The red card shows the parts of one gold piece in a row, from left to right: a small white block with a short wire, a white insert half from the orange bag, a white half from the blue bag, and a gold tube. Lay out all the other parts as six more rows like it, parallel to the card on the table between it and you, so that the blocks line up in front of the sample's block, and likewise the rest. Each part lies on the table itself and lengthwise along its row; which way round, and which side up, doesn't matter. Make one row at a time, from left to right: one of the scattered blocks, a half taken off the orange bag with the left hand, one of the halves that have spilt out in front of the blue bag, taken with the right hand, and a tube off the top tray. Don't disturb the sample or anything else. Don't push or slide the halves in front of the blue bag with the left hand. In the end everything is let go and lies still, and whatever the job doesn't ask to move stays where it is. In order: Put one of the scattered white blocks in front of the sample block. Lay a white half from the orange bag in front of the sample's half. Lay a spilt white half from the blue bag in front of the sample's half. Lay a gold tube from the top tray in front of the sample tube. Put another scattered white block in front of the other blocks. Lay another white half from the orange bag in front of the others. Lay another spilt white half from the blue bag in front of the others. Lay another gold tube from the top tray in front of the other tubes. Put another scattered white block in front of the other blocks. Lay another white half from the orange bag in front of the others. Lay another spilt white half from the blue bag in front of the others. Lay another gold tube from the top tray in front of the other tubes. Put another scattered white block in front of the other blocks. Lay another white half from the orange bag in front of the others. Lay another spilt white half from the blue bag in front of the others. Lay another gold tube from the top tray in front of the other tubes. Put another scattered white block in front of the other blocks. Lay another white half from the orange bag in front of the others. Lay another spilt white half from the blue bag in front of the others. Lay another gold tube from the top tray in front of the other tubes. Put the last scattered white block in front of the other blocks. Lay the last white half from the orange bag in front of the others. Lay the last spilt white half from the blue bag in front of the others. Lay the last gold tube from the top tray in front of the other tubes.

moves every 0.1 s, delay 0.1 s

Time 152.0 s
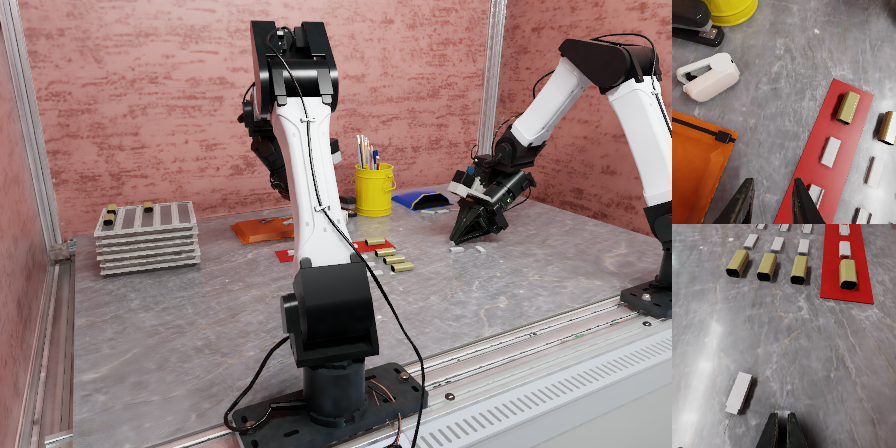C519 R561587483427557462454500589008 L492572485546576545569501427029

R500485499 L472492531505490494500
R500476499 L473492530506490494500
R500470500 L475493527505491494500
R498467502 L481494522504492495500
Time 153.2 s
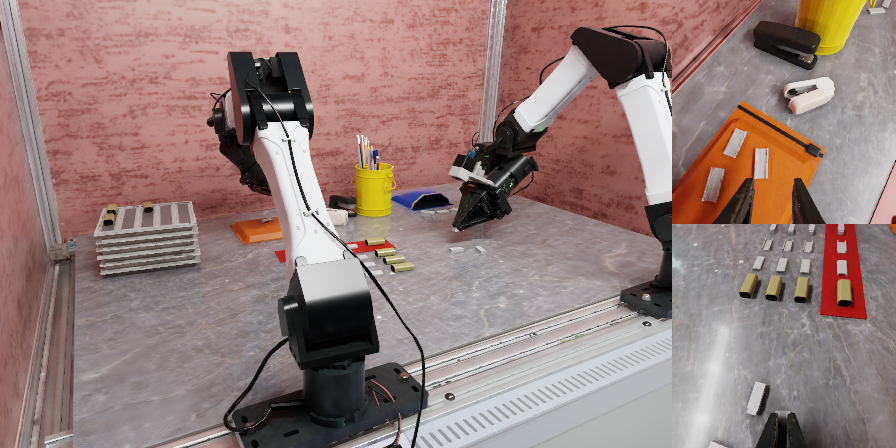C519 R562579481428557460454504589009 L475570501542567561582500443029

R498483503504500503500 L491496511503496498500
R498484504504500503500 L493496509503497499500
R497484504504500503500 L496497507503498499500
R497485504504500503500 L498497506
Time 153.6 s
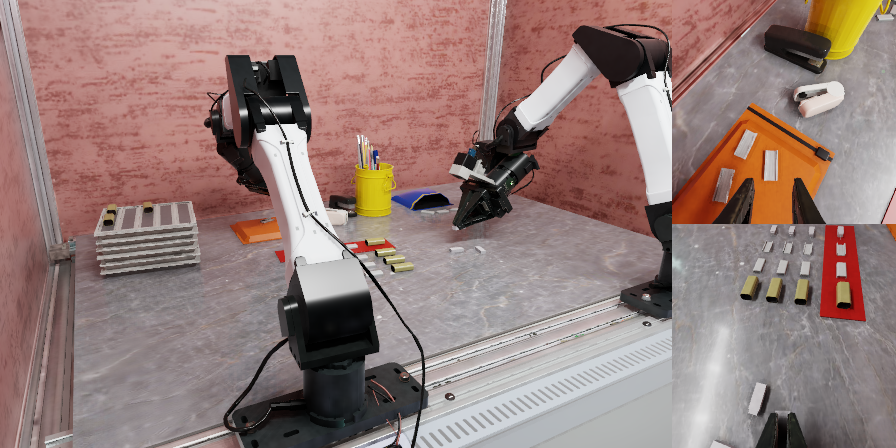C519 R562578481428557460454504589009 L473569503541566563584499445029

R497485504504500503500 L498497505
R498487503503500502500 L498498504
R498492502 L498498504
R499497500 L499499503
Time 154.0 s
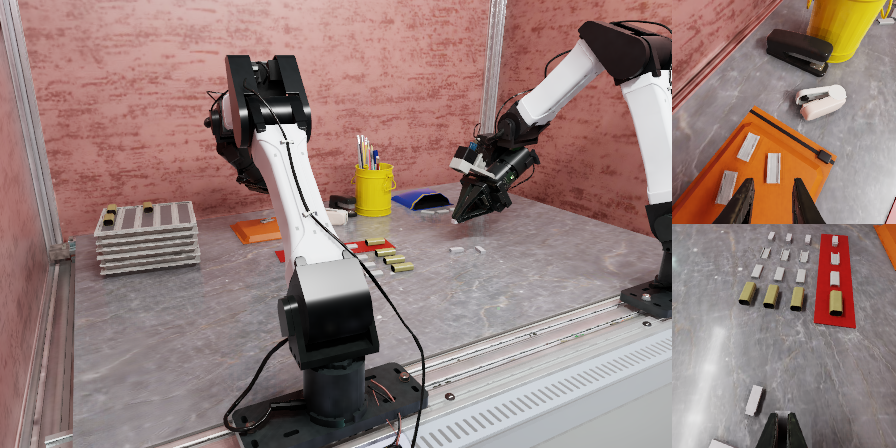C519 R561574482427557463454500589009 L473569503541565564584500446029

L499500502
hold
hold
hold
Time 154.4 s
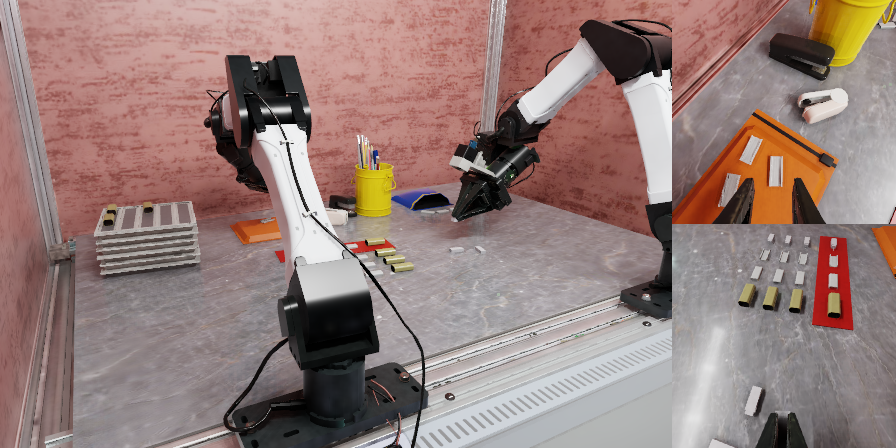C519 R561574482427557463454500589009 L473568504541564565584500446029

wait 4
R493496494
R487492488
R477493481500501500500
R469496475501502501500
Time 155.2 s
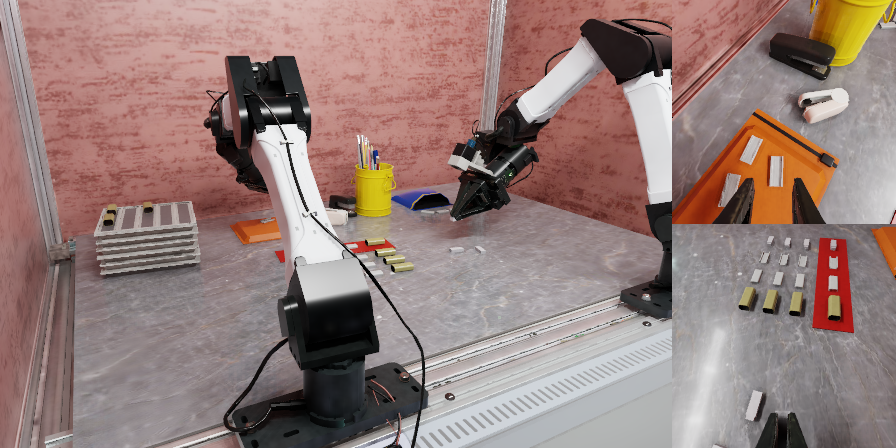C519 R558573480427557462454500589009 L473569504541564565584500446029

R466503473501503500500
R464508477501505500500
R463510482502506500500
R462509484503507501500
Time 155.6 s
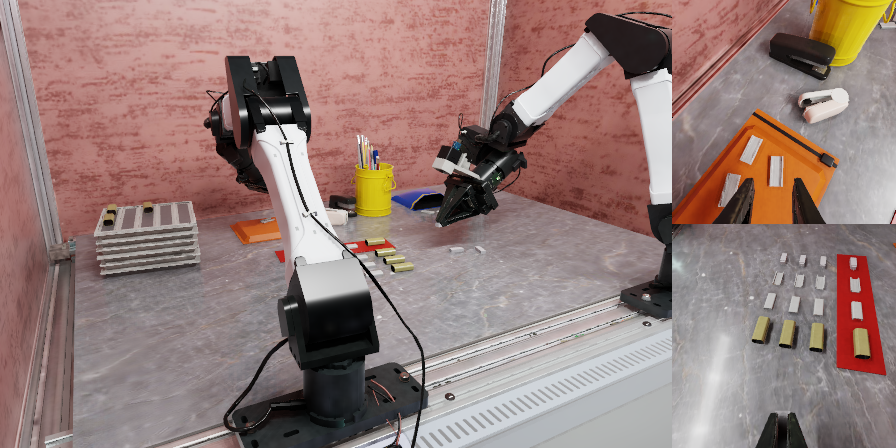C519 R548574468428557460454504589009 L473569504541564565584500446029

R461506485503507501500
R461504485504507502500
R461502485504507502500
R461502484503507502500
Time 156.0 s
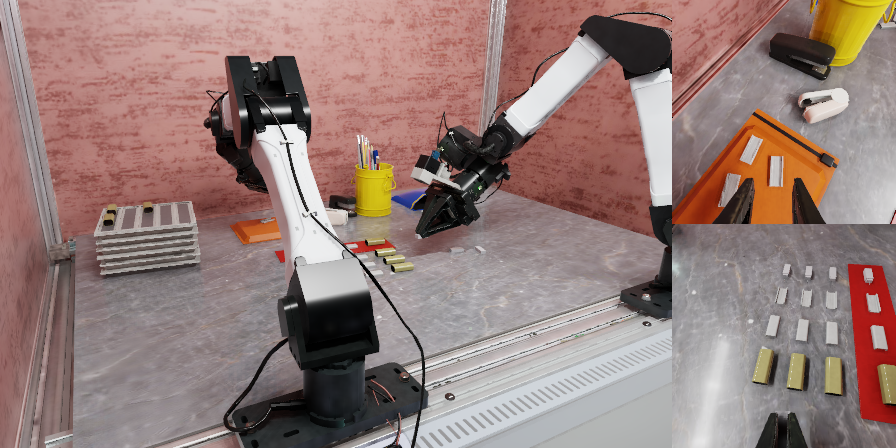C519 R537576460427557462455503589009 L473569504541564565584500446029

R461503483503507502500
R461505482503508501500
R461508482502508501500
R460509483502508501500
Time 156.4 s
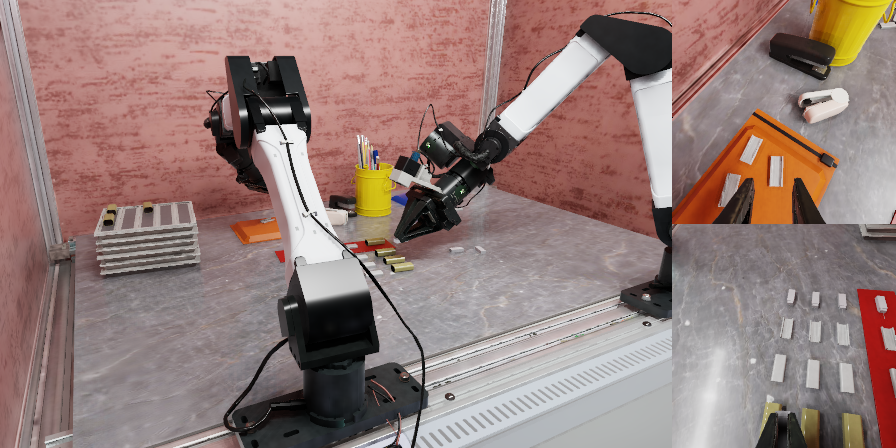C519 R527575450426557464457502590009 L473569504541564565584500446029

R457507485502508502500
R454502486503508503500
R452500485503507504500
R452500484503507504500
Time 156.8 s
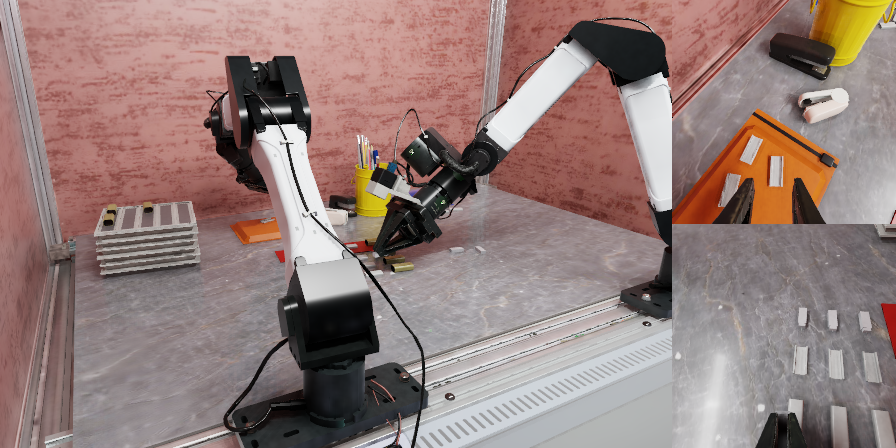C519 R518577443427558465460504591009 L473569504541564565584500446029

R465501492503507503500
R466503491503507503500
R464503489503507503500
R468503492503506504500
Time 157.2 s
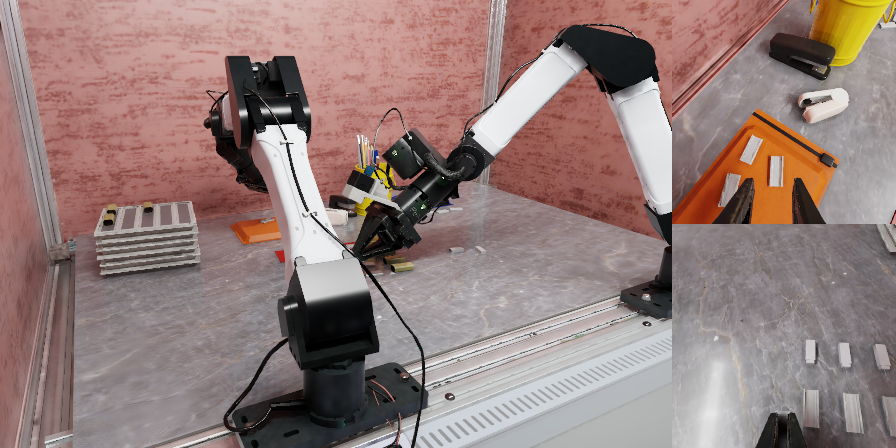C519 R508577437426559468462503593009 L473569504541564565584500446029

R466505487503505504500
R466505488502506504500
R469504492503506504500
R471506491502505504500
